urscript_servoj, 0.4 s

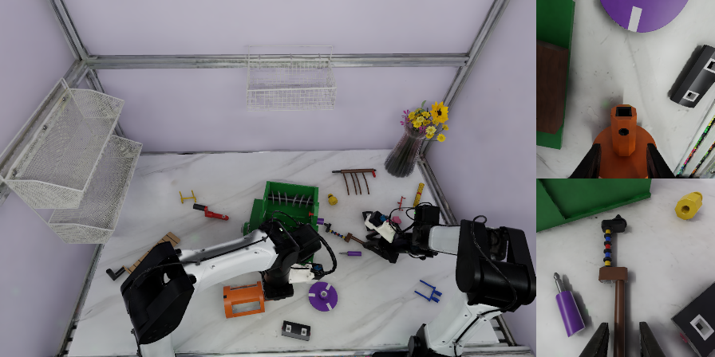R joints -14 101 42 -11 -46 -62, 335 -264 22, 41 63 -66, 84 -55 -1, 25. L joints -57 103 77 -64 -1 25, 176 31 81, 0 0 -100, -99 -13 0, 41. Camera -116 60 878, 64 -2 -77, -2 -100 0
servoj([-0.2502, 1.7650, 0.7356, -0.1836, -0.8074, -1.0883]) # right
rq_move(190) # right
servoj([-0.9959, 1.8042, 1.3385, -1.1108, -0.0103, 0.4348]) # left
rq_move(146) # left

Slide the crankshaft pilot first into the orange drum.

servoj([-0.2254, 1.7765, 0.7085, -0.1252, -0.7832, -1.0469]) # right
rq_move(186) # right
rq_move(144) # left
